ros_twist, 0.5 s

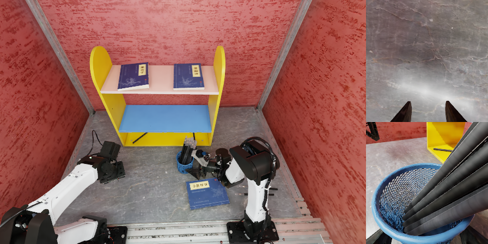R 300 -68 53, 34 90 -28, 93 -36 -2, 79. L 236 278 88, 31 8 -95, 33 -94 3, 41. Camera -125 -22 855, 66 -2 -75, -3 -100 0

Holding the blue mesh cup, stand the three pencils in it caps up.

right_twist: {linear: {x: 0.000, y: 0.000, z: 0.000}, angular: {x: 0.00, y: 0.00, z: 0.00}}
right_gripper: {position: 0.074}
left_twist: {linear: {x: -0.001, y: 0.000, z: -0.001}, angular: {x: 0.01, y: 0.00, z: 0.01}}
left_gripper: {position: 0.042}
